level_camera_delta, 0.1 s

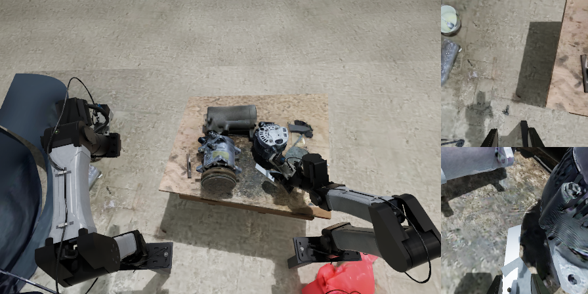R 201 843 398, -57 60 56, 61 -14 78, 26. L -329 652 389, -1 89 45, 100 0 3, 26. Camera 901, 0 86 51, 100 0 0

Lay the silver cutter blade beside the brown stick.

R497506505496510503501 L500500500500500500501
